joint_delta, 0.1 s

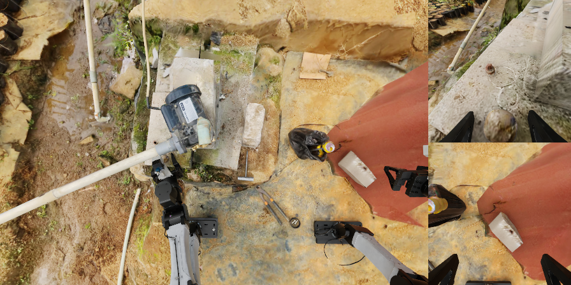R joints -12 77 99 -86 -5 -11, 271 -352 302, 45 0 -89, 1 -100 0, 95. L joints 19 60 15 17 -2 -1, 299 418 106, 83 32 -46, 35 -94 0, 63. Camera 299 206 945, 8 2 -100, 0 -100 -2

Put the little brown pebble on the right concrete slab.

L500502500502500500501
